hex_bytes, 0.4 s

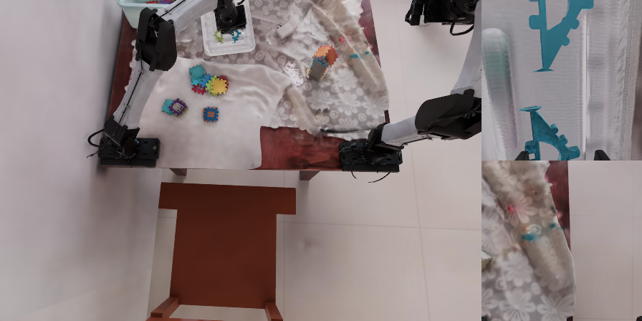R 472 615 541, 2 89 46, 100 -2 -2, 95. L -26 884 728, 21 95 23, 97 -23 9, 43. Camera 917, -1 97 26, 100 1 0

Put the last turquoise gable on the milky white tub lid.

8008008008008008000007B87B48AC83C7B57E98C3
